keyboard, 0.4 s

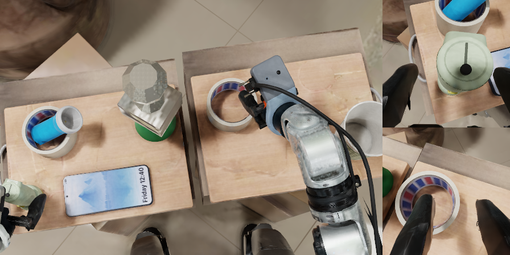R 109 798 260, -32 69 65, 89 -1 45, 39. L -292 832 91, 10 67 74, 99 0 -14, 75. Camera 920, 0 97 24, 100 0 0

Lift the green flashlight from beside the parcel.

R> r1 L> d1
